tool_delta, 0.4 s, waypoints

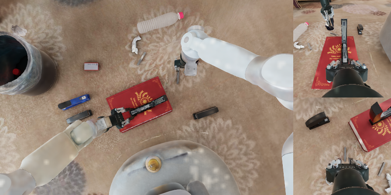R 171 1052 200, -1 99 -14, -100 0 8, 30. L -53 1054 7, 65 71 27, 39 0 -92, 31. Camera 1120, 1 100 7, 100 -1 0

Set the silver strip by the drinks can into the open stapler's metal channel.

R503504546500500501498 L500500500500500500469
